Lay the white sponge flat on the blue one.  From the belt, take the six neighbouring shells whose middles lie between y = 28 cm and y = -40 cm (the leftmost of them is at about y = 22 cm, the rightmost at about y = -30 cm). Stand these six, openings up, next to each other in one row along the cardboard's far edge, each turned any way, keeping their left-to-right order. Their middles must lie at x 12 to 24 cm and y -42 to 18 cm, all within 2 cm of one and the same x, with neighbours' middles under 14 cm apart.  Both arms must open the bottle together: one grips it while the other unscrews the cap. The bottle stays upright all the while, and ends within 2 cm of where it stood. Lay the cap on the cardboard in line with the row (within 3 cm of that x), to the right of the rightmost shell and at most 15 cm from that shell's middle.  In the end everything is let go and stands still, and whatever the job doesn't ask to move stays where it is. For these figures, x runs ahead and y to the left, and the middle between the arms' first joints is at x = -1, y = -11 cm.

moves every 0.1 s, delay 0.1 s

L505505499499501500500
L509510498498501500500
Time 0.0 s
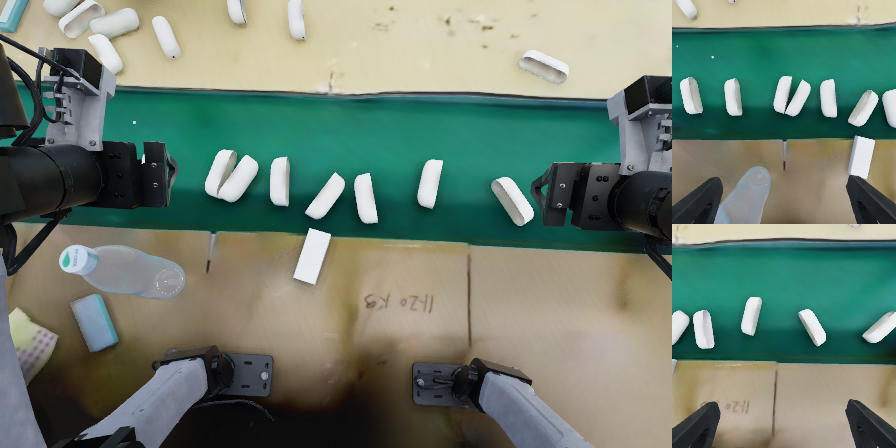C575 R571598291500589545600501497092 L439599302501588548600501497092

L522525495495503501500
L531533493494504501500
L539541491493504502493
L541543491494503503493
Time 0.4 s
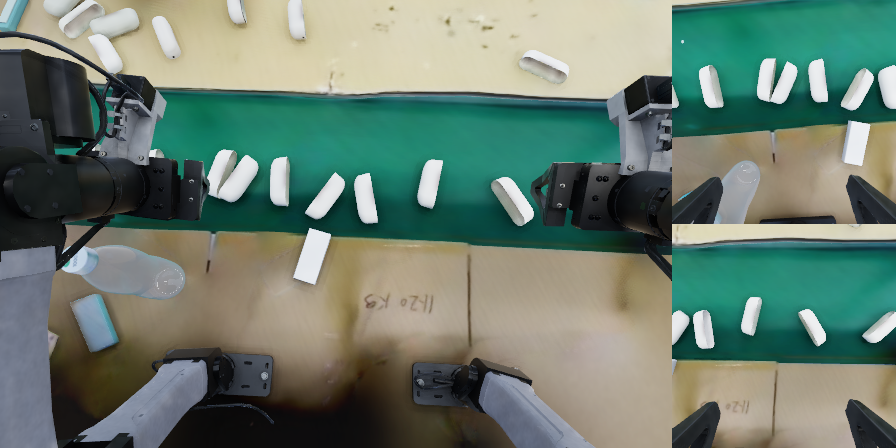C575 R571598291500589545600501497092 L448610299505593538599500489091

L542545492494502503493
L542546494494501503500
L542546495494500502494
L543548497494499502500
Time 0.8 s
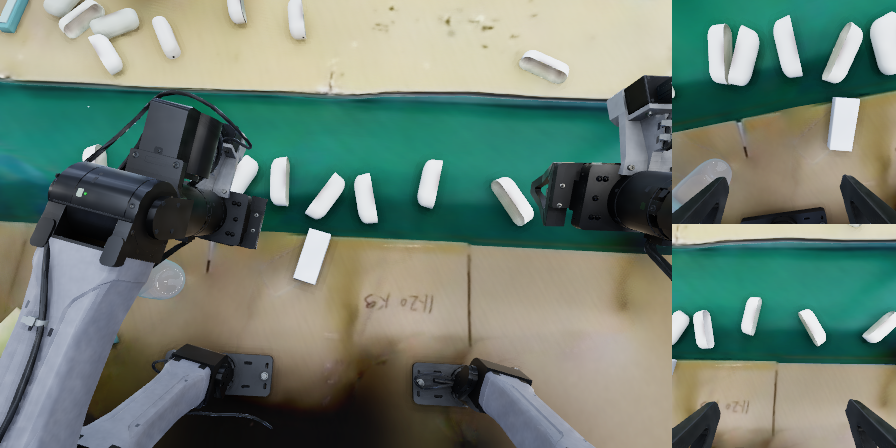C575 R571598291500589545600501497092 L464627293505597525598501478082

L544553497492500502494
L545555497491500502500
L543551498492500502495
L541547498493500501500
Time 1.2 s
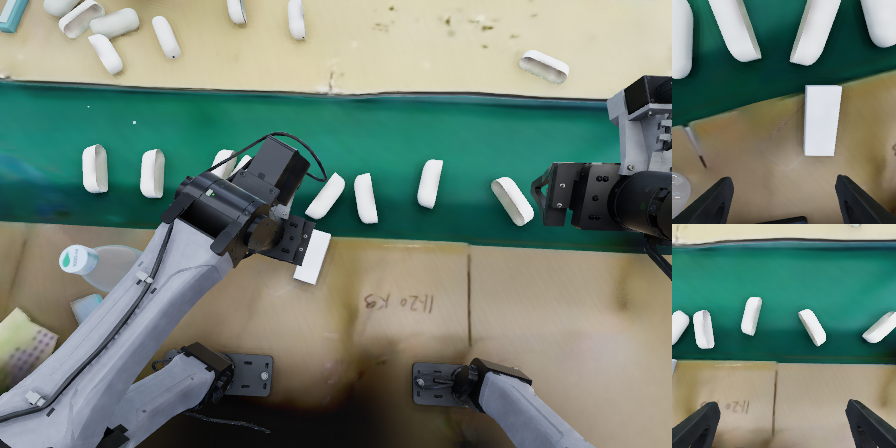C575 R571598291500589545600501497092 L478645288502599512596501472075

L531534499495499500500
L523525499497499500500
L512512500
L506507499
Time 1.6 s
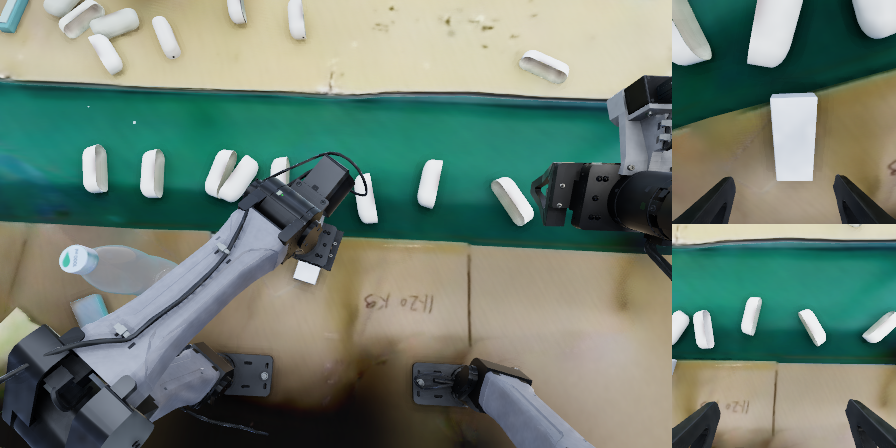C575 R571598291500589545600501497092 L488656288500600507595502469073

L501504497
L500504496497498500500
L499504495497499501500
L499504495497499501500
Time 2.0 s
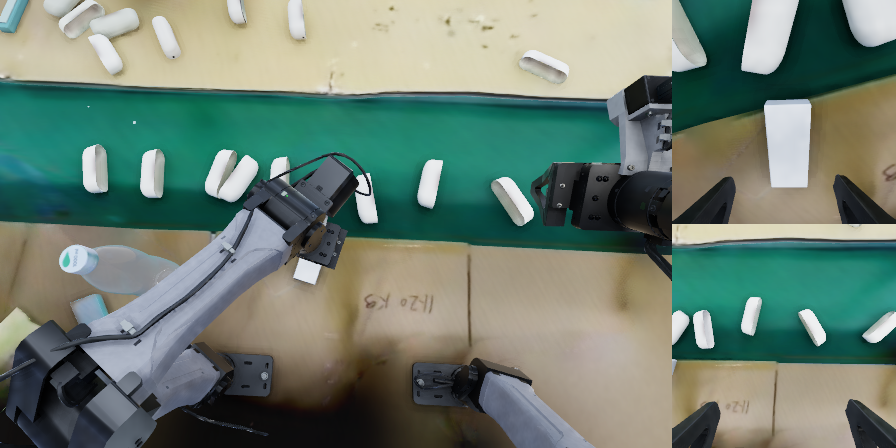C575 R571598291500589545600501497092 L489656288501600508595501470073

L498503495
L499502496
L499502497
L500501498
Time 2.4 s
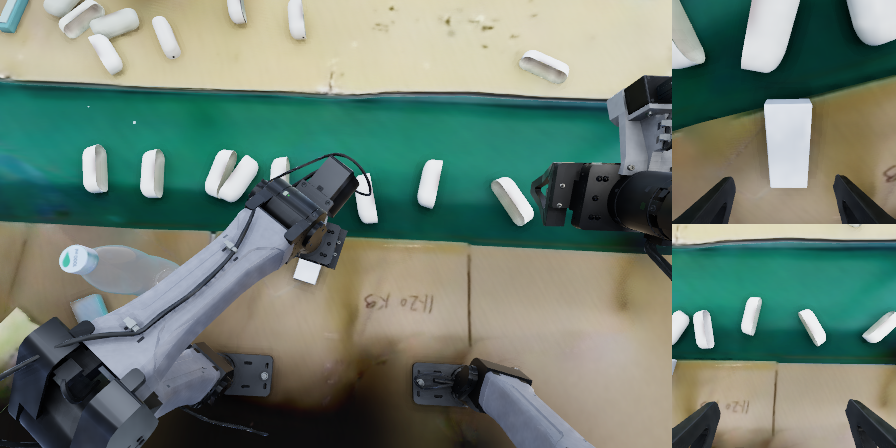C575 R571598291500589545600501497092 L489657288501600507596501471073

hold
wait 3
L499508497
L500516495
L501527495500499500500
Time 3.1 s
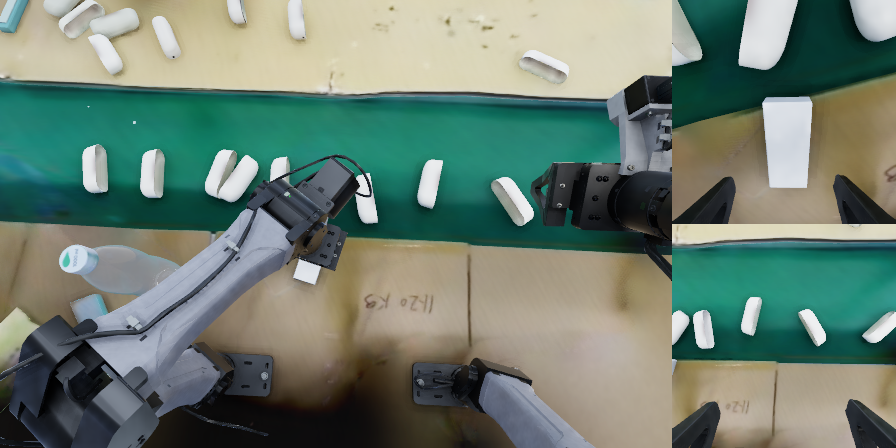C575 R571598291500589545600501497092 L489658287500600506596502471073

L504532498
L506532504503498498500
L507529508504499497500
L508520511505499496500
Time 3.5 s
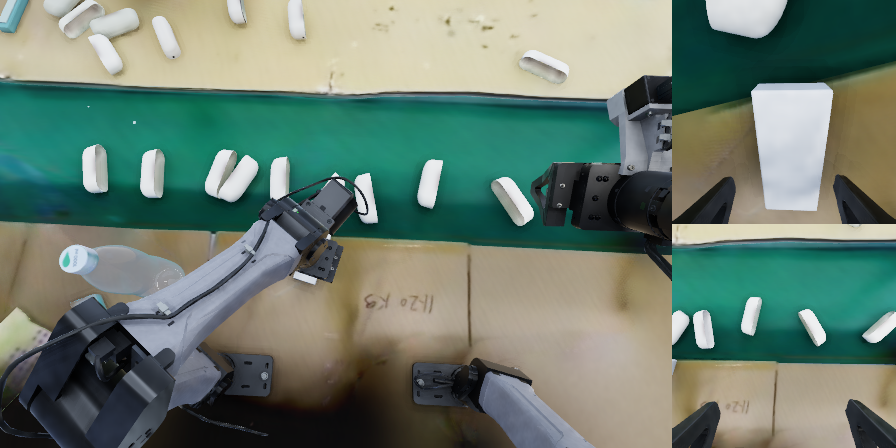C575 R571598291500589545600501497092 L487669283497600502596503471073

L508513511505499496500
L508505511505500496500
L507501509504500497500
L505501507503500498500
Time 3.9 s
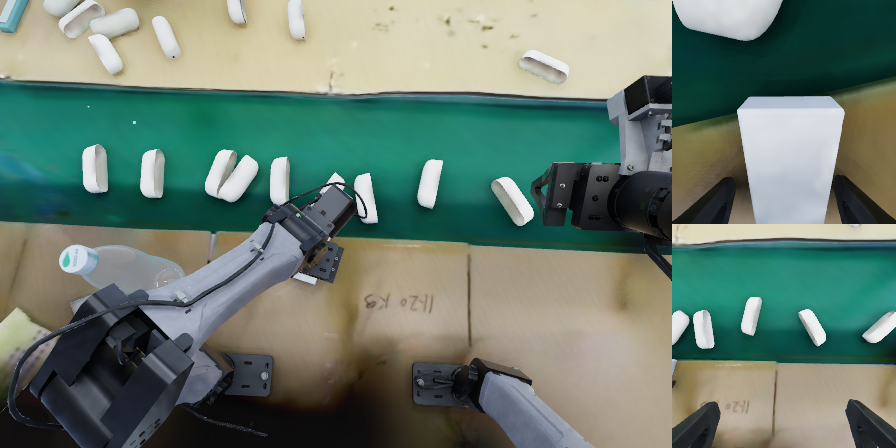C575 R571598291500589545600501497092 L488673283499600503596502472073

L504501506503500498500
L503501505502500499464
L503501505502500499464
L501501504502500499481
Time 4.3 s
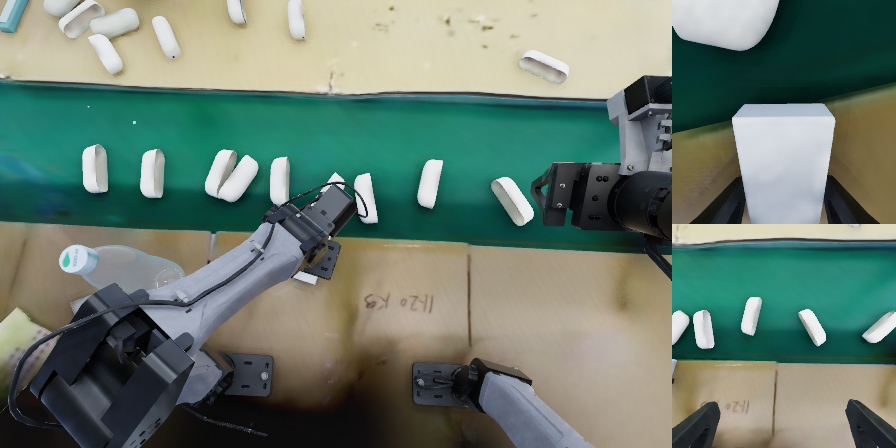C575 R571598291500589545600501497092 L489673284500600504596501472047

L500500503
L499500502
L499501502
L499493502
L499486502
L499470502
L500455503
L500449503
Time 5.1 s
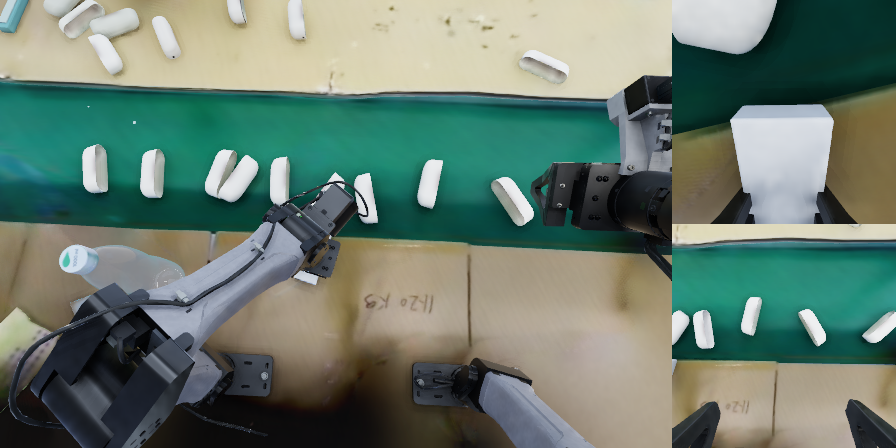C575 R571598291500589545600501497092 L489672285501600504596501472038

L499451501
L495466496
L493478494
L493483495
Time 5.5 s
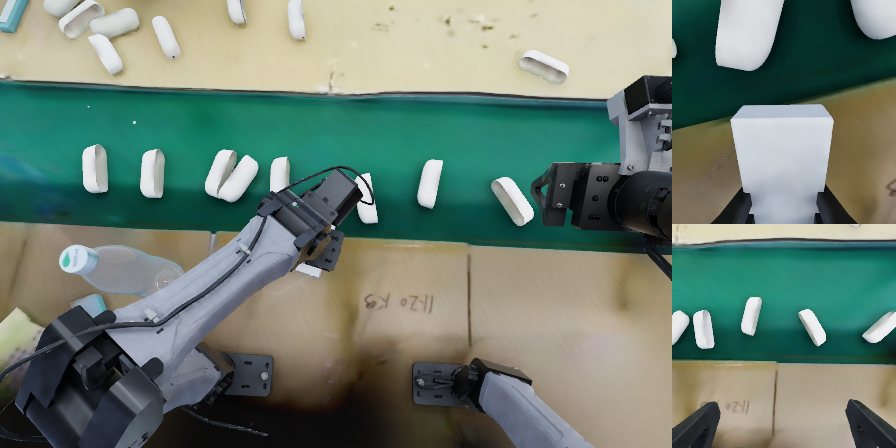C575 R571598291500589545600501497092 L491663286502600506596500472038

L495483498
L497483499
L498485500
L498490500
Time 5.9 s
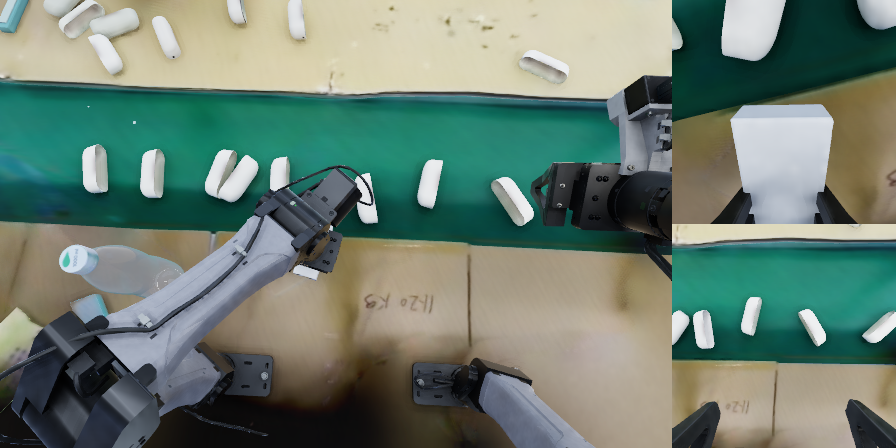C575 R571598291500589545600501497092 L490660285502600505596500472038

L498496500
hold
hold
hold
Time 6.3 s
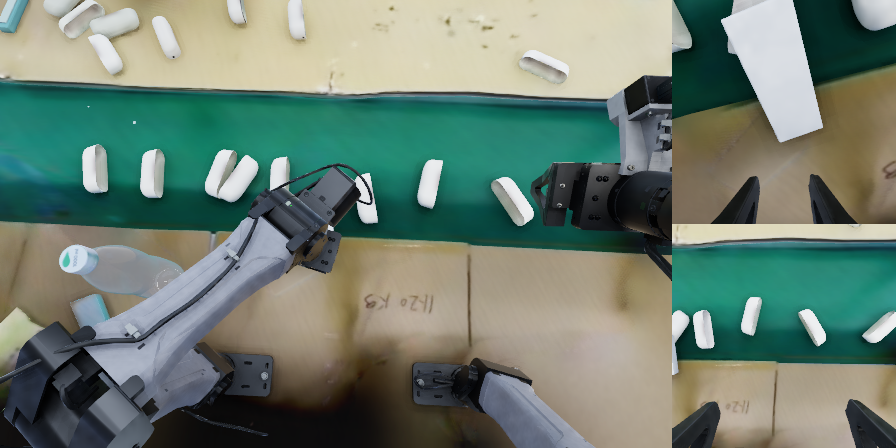C575 R571598291500589545600501497092 L490658285501600506596500472038

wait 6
L503501508502495501508
L505502515505490501508
L508504527509481501521
L510509536512474502517
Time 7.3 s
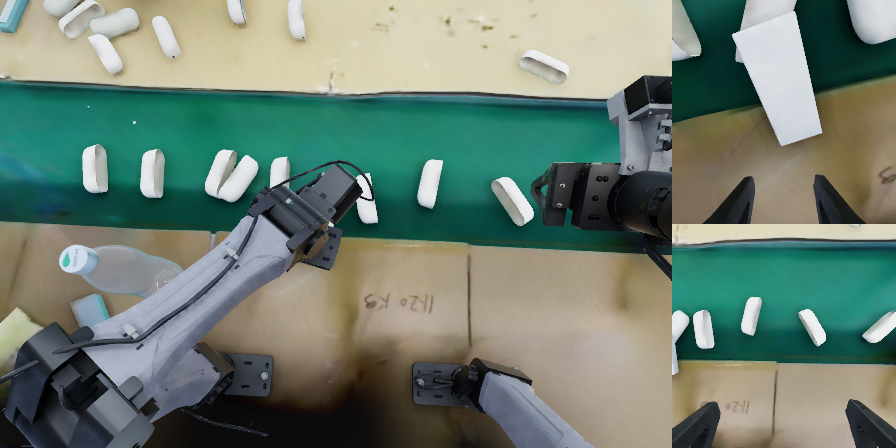C575 R571598291500589545600501497092 L490657287501600509597502476049

L511511536512474502517
L512511533512477501509
L508517524509484500505
L505524517506490499500
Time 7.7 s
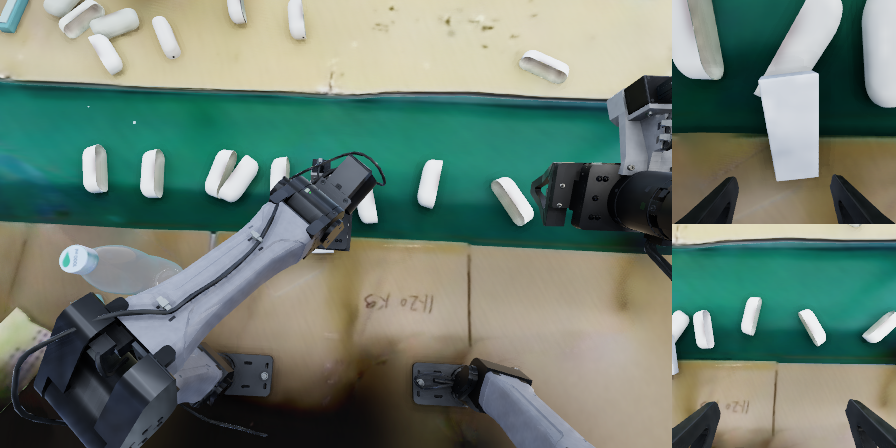C575 R571598291500589545600501497092 L492659296495598518600506497069

L503531512503494499500
L500538509501496500500
L497536505500497501500
L497530504
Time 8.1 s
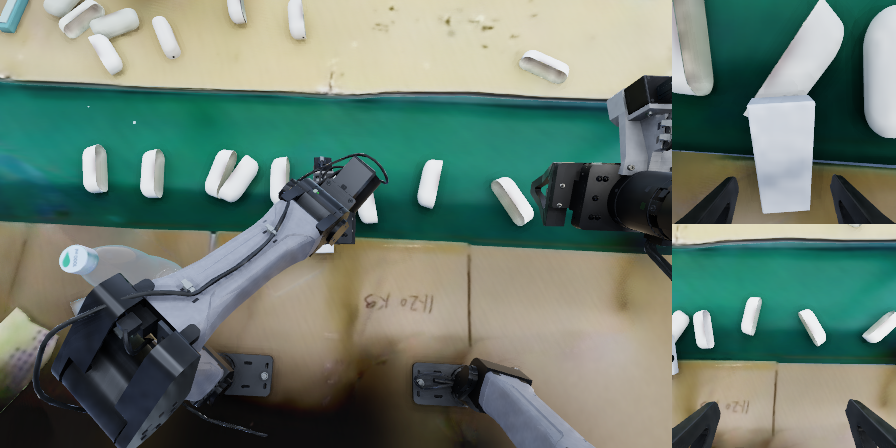C575 R571598291500589545600501497092 L494665300495598521600504502069

L497520503
L497515503
L495515501
L494515499499497502500
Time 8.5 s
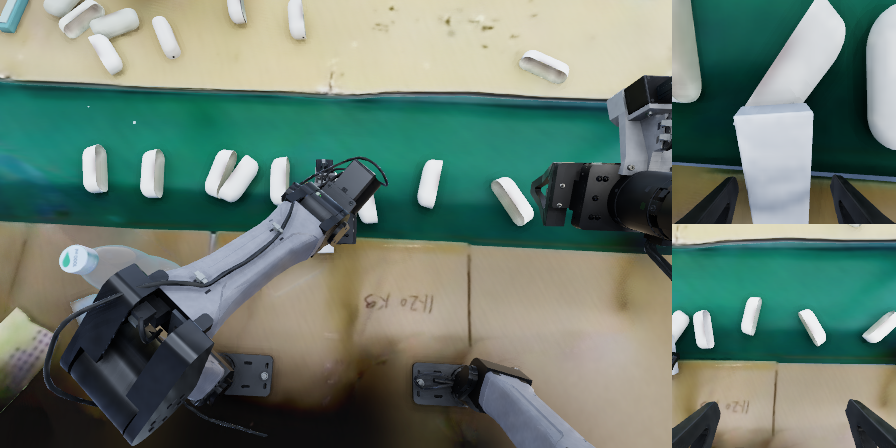C575 R571598291500589545600501497092 L495667301496597522600503502069

L494515499499497502468
L493515498498497502468
L494513498498498502482
L496508499
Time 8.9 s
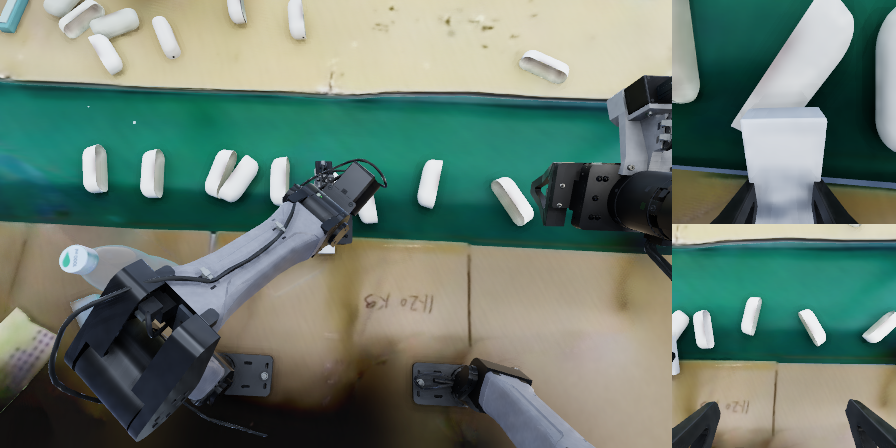C575 R571598291500589545600501497092 L494670301495597522600504503038

L498503500
hold
L499493499498500500500
L499486498496500499500
L500471496491500497500
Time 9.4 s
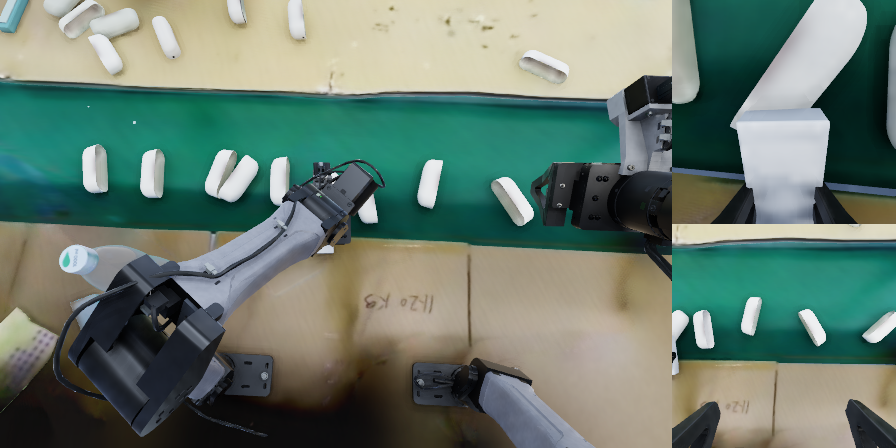C575 R571598291500589545600501497092 L493671301494598521600505504038

L503455495487501496500
L505454493486502495500
L504461486486503496500
L500479480487504498500
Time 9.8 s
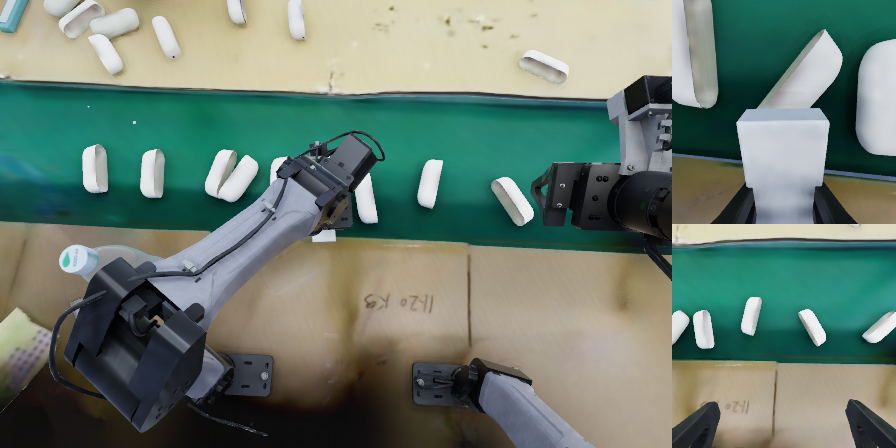C575 R571598291500589545600501497092 L494660304497599517600501508038

L499488480489505499500
L500492485492505499500
L502492490495504498500
L504491493496504498500
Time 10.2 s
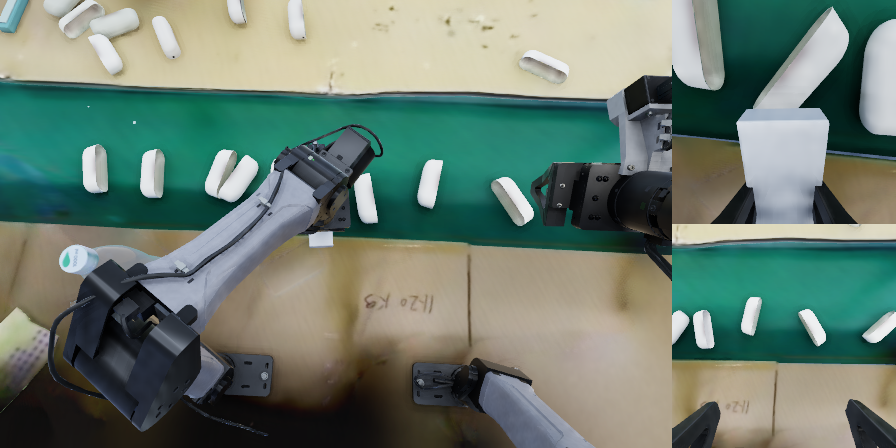C575 R571598291500589545600501497092 L493658301496599509600503507038

L504491494496504498500
L504492495497503498500
L503495496498502498500
L501498497
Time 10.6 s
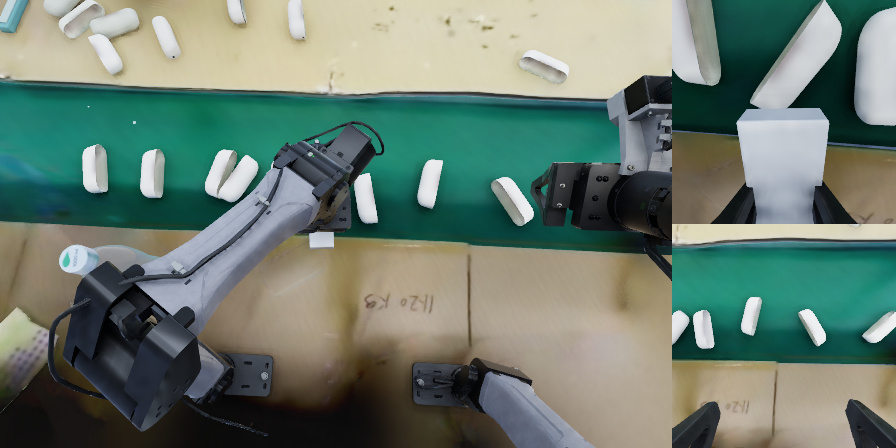C575 R571598291500589545600501497092 L494657300498600507600502504038

L500498499
L500498501
L500498501
L501498502
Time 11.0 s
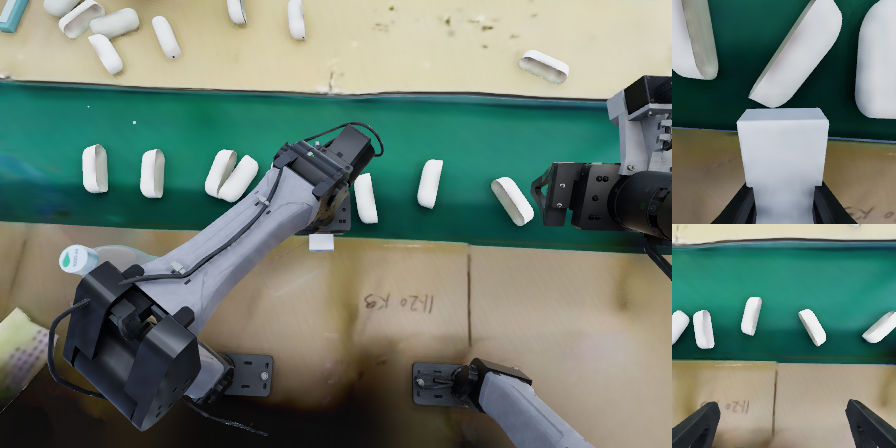C575 R571598291500589545600501497092 L494657299499600505600501503038

L501498502
L501498502
L500498501
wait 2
L497494499503499500500
L494490498504499500500
L485477494507497500500
L476468490510495501500
L462457483513492503500
L452451478515490504500
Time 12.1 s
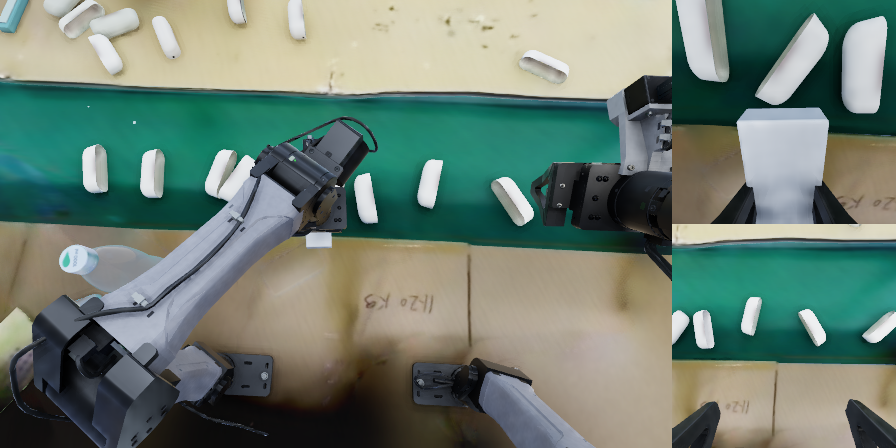C575 R571598291500589545600501497092 L492647299503599514600496505038

L444448475515487506500
L440448475515485507500
L438451476514483509500
L438451477513481510500
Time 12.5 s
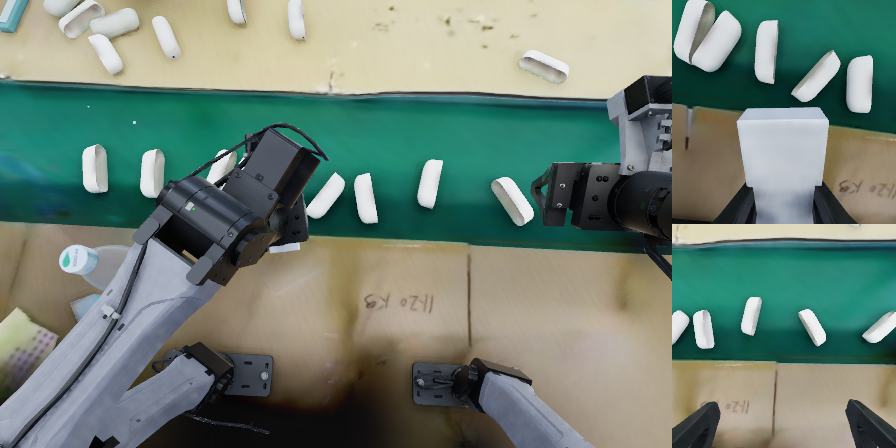C575 R571598291500589545600501497092 L477628293502595533599493514038

L438447479514480510500
L437443480515480509500
L435448477514481510500
L434453474512483511500
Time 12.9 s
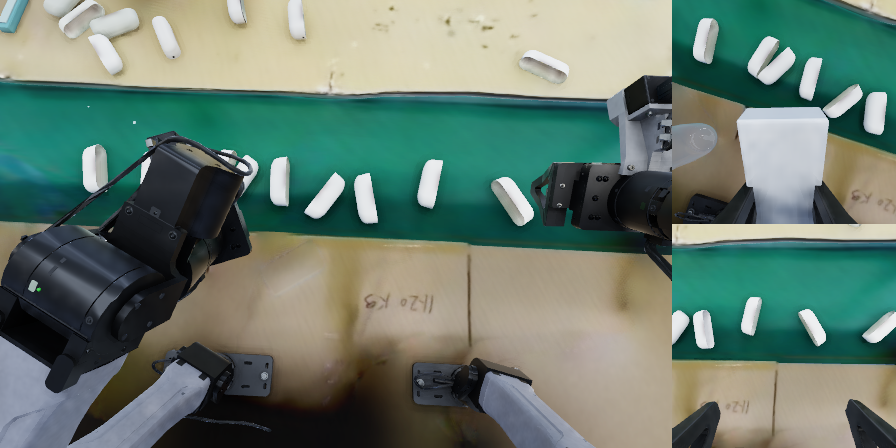C575 R571598291500589545600501497092 L458609288491588546595494531038

L434465468507488514500
L434472465504494516500
L434482460500500519500
L437488458498506520500
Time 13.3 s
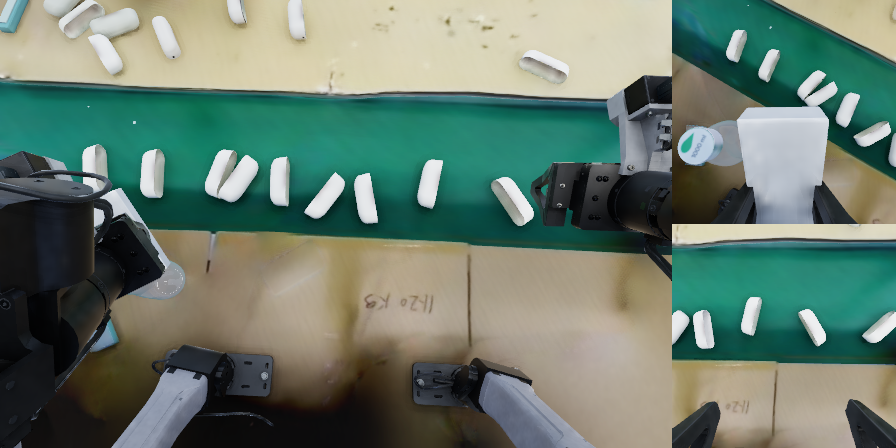C575 R571598291500589545600501497092 L435597278473581552587498550038

L443491460496513519500
L447493469496521519500
L445494480496528519500
L437492480497530521500
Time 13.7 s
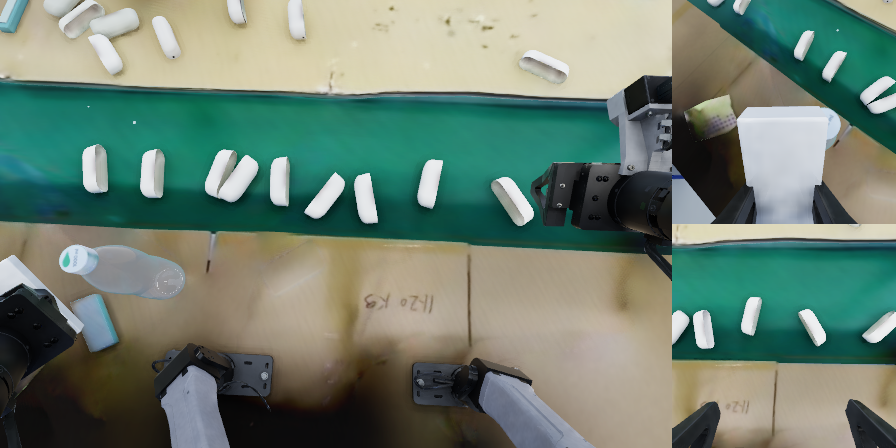C575 R571598291500589545600501497092 L414595259455579542578511562038

L435501482497527517500
L439509486496524514500
L455528500494518506500
L468544511493509499500
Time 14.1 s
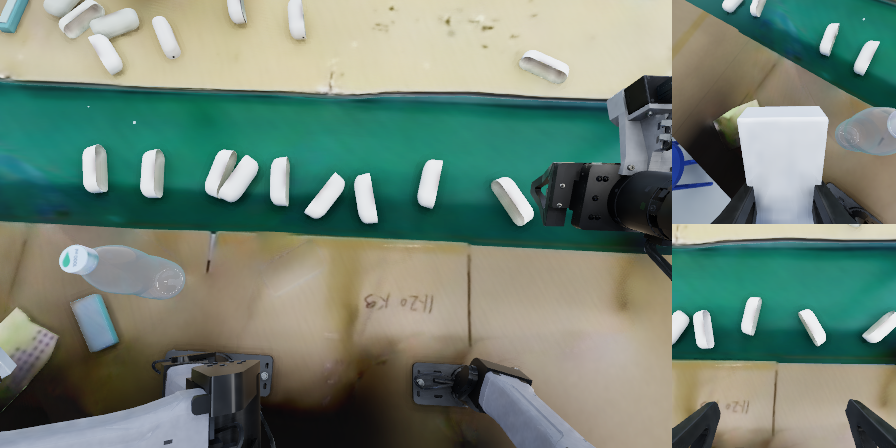C575 R571598291500589545600501497092 L397598250455579542582518554038

L477561514490498489500
L478569511486488484500
L477572505482484480500
L476575499480483478500
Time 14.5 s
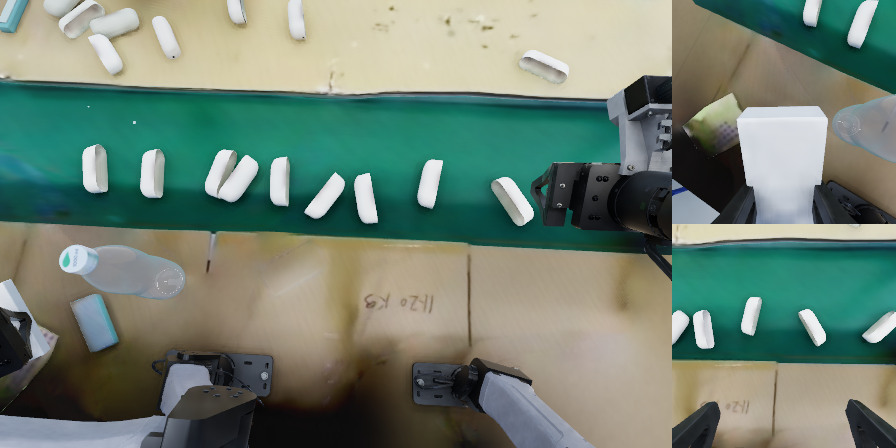C575 R571598291500589545600501497092 L395617255471589535588511546038

L477566494480486480500
L481559493482491481500
L487540494486495488500
L491530496490498491500
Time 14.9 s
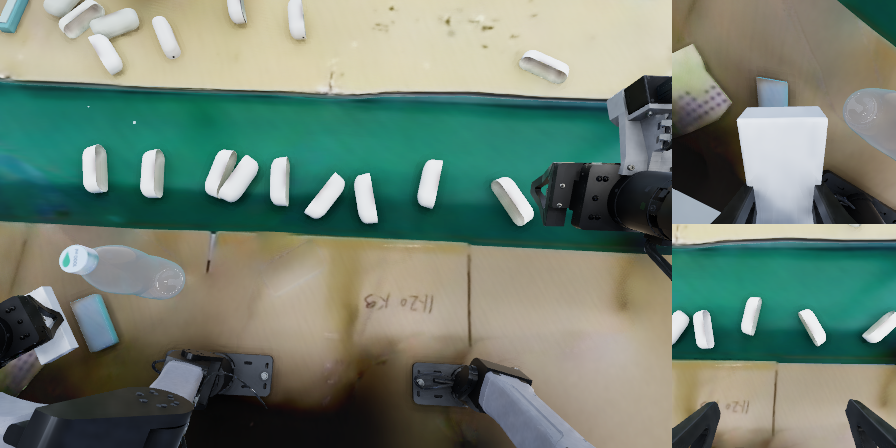C575 R571598291500589545600501497092 L391637253492599513585500553038

L494519498494499496500
L496514500496499497500
L497511501
L498510502
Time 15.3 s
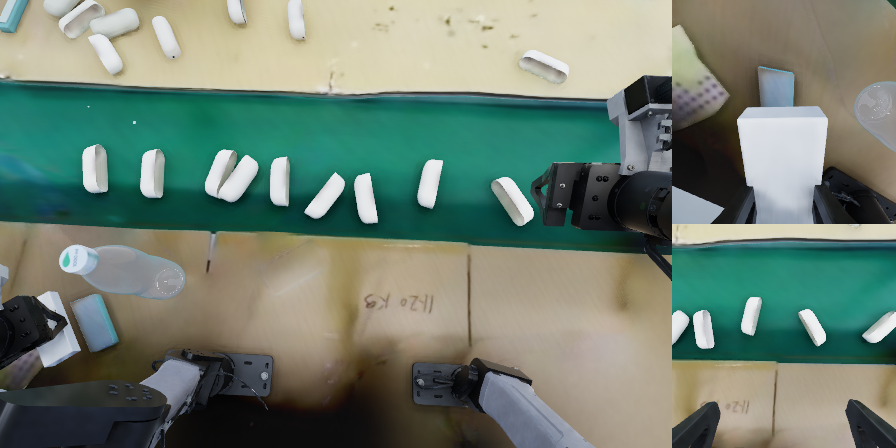C575 R571598291500589545600501497092 L389640252496600507584500554038

L498510503
L497509503
L498509502
L499507501
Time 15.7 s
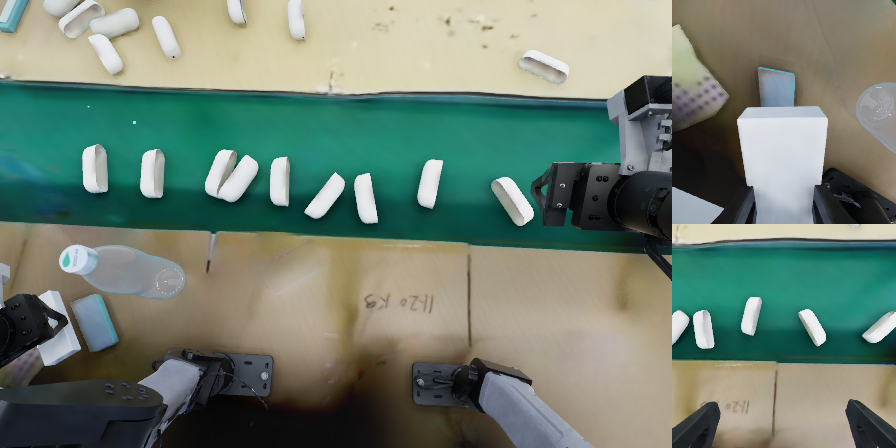C575 R571598291500589545600501497092 L389641253497600506584500554038

L501504500
L501502500
hold
hold
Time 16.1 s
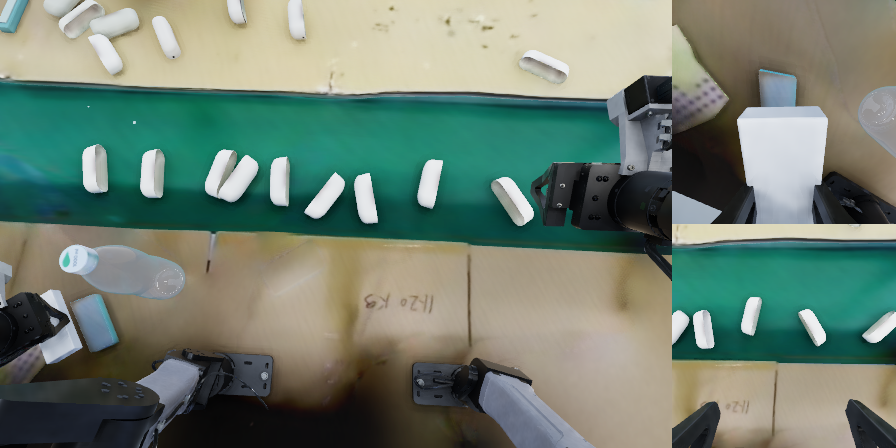C575 R571598291500589545600501497092 L388643253497600506584499554038

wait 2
L499508501
L498515501
L494531503500498500500
L490542505
L487545506501497502500
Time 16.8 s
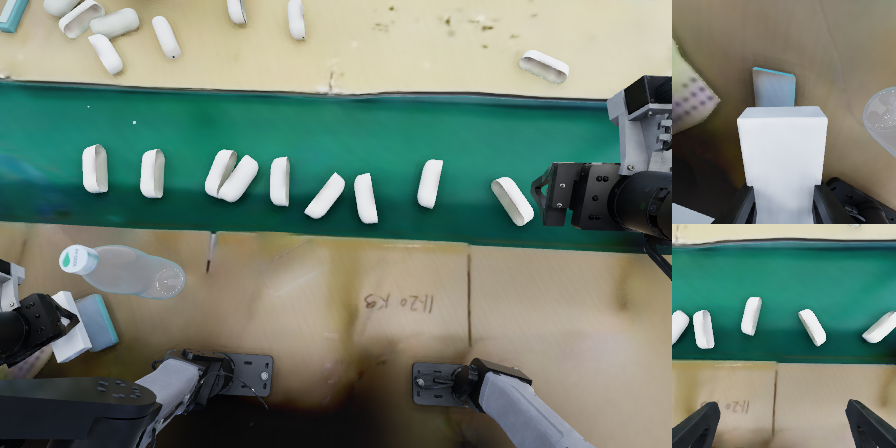C575 R571598291500589545600501497092 L389650253499600505584498555038

L484543507501497504500
L483532506502498506500
L485525505502499506500
L488516504502499505500
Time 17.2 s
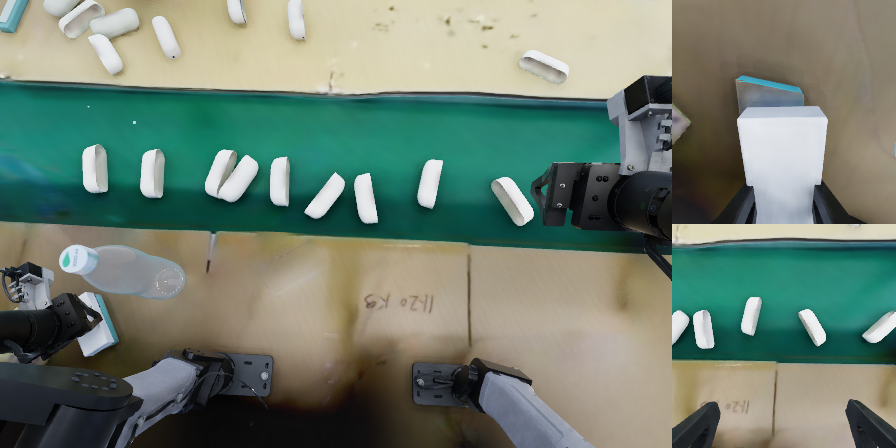C575 R571598291500589545600501497092 L388664254501600505582497557038

L490511503501499504500
L493505502501500503500
L495502502
L497500501
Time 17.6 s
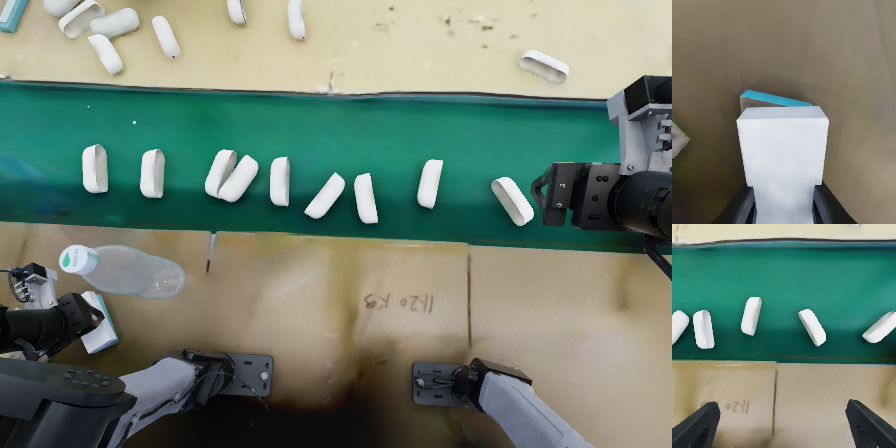C575 R571598291500589545600501497092 L386668254498600506582499557038

L498500501
hold
hold
L500500500500500500528
L500500500500500500528
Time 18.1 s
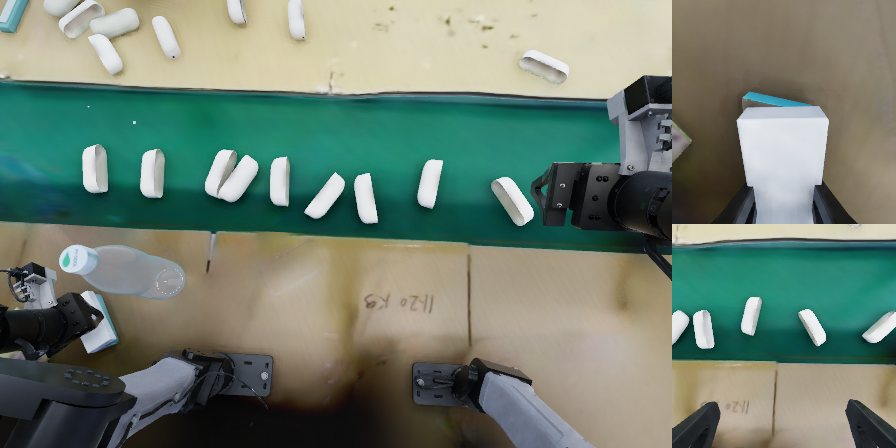C575 R571598291500589545600501497092 L386668255497600506582499557044

L500500500500500500515
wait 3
L500497500
L500495500
L499486500
L498478500
L497465505501499502500
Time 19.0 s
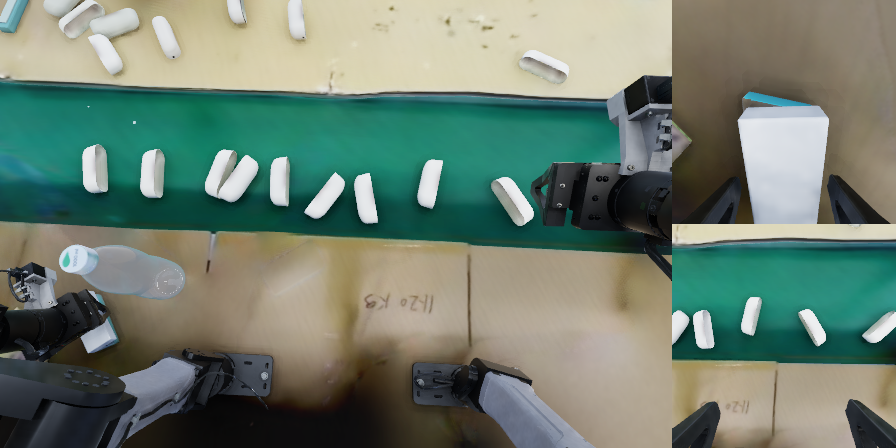C575 R571598291500589545600501497092 L386667255497600506582499557065

L497454509502499503500
L497445520505497505489
L498440528508496507489
L497437542512493509479
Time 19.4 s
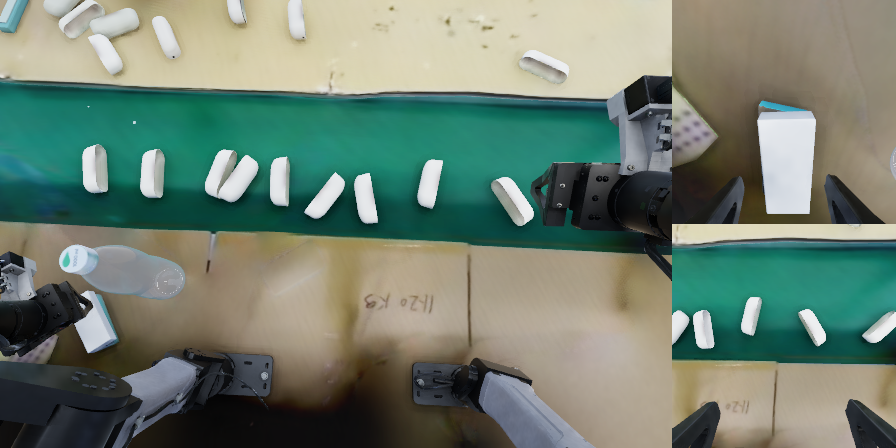C575 R571598291500589545600501497092 L383657259493599507582502557058

L496437552516491510485
L500440559518492510482
L504443562518493510489
L516452562516497508489
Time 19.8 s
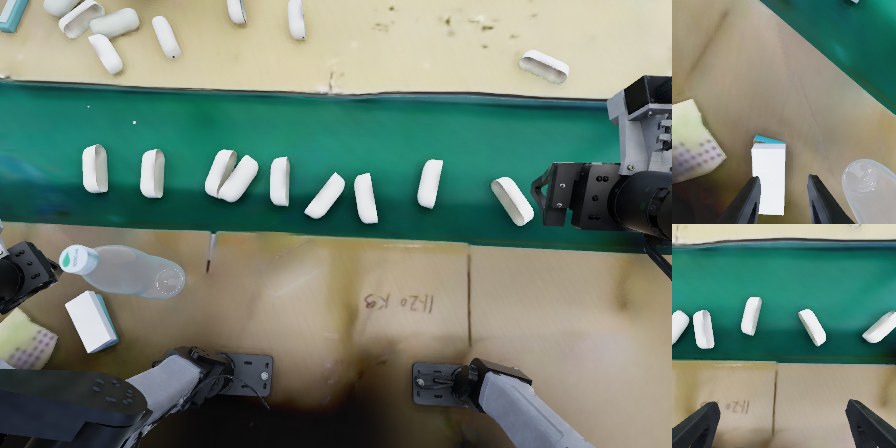C575 R571598291500589545600501497092 L381642276482597518581503559033

L524458562514500507494
L536468560511505505500
L541472560509508505500
L544477559507510505500
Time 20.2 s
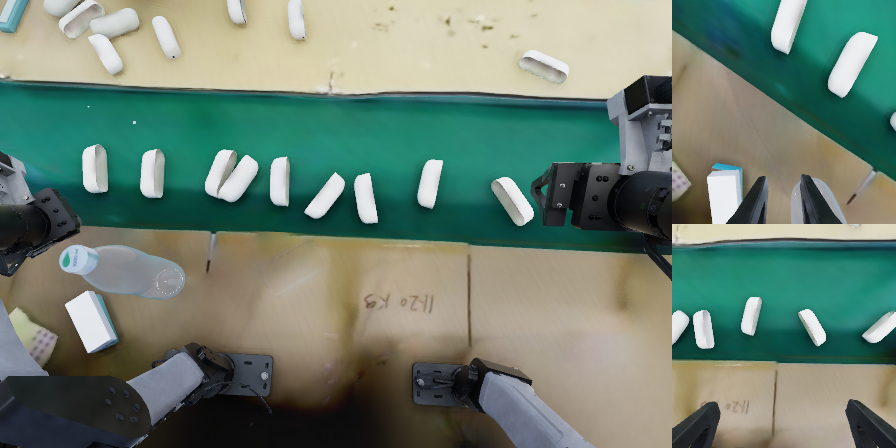C575 R571598291500589545600501497092 L394635296483595528585500552025

L543481560506511505500
L542491558503512506500
L542501557500512508500
L542510554498513511500
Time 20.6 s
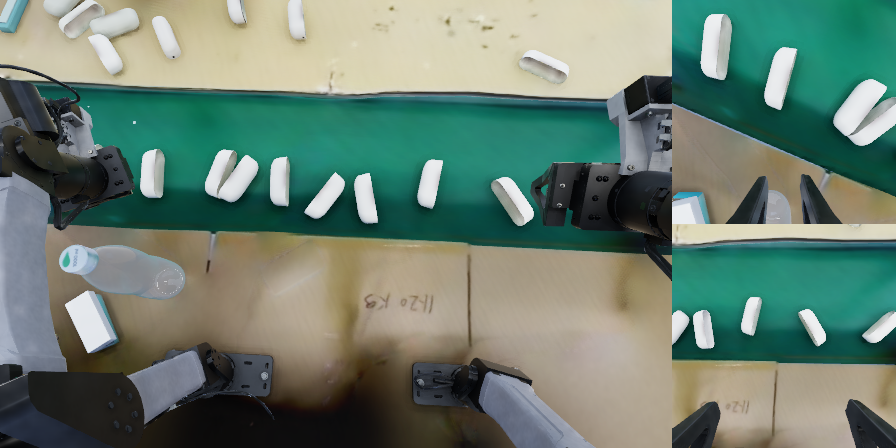C575 R571598291500589545600501497092 L413635313487594530594502535025

L542514553497514514500
L540518552497515517500
L538520552496515518500
L532525547495516519500
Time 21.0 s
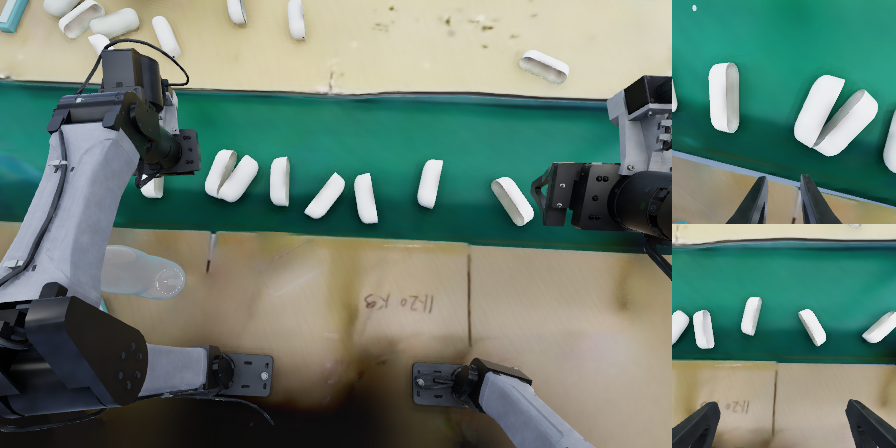C575 R571598291500589545600501497092 L432645325483596523598515512025

L526529543495517520500
L514529532495516519500
L507527526495517517500
L498516520498514514500
